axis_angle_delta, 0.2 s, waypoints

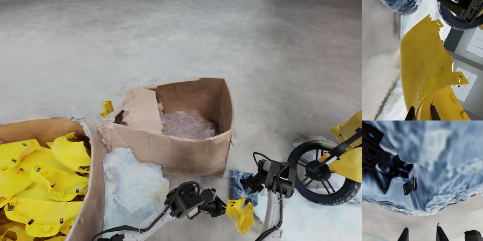R 378 -376 103, -21 29 -94, -75 -66 -3, 26. L 240 -224 172, -2 -95 -31, 32 -30 90, 14. Camera -41 24 1194, 67 4 -74, 6 -100 0

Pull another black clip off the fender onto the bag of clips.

right position: -0.3 0.5 4.0; rotation: 0.90 -0.25 -0.36 8.4; gripper: 2.6
left position: -0.5 0.2 -1.3; rotation: -0.23 0.70 -0.68 7.3; gripper: 0.0
